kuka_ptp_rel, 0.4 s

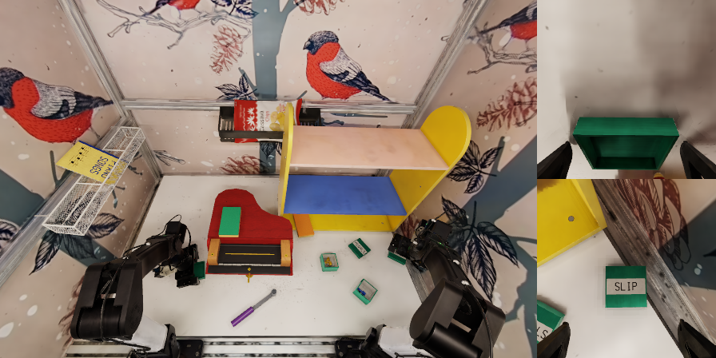R joints -35 86 53 -28 -2 -3, 296 -505 98, 41 -25 -88, -52 -85 0, 94. L joints 3 92 44 -40 15 -99, 250 278 16, 4 -23 -97, 98 21 -1, 93. Camera -50 21 875, 67 -1 -75, 0 -100 2

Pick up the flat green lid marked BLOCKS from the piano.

R: PTP_REL {A1 0.10, A2 0.59, A3 -0.56, A4 1.30, A5 0.01, A6 0.17}
R: GRIP(94.1)
L: GRIP(94.2)
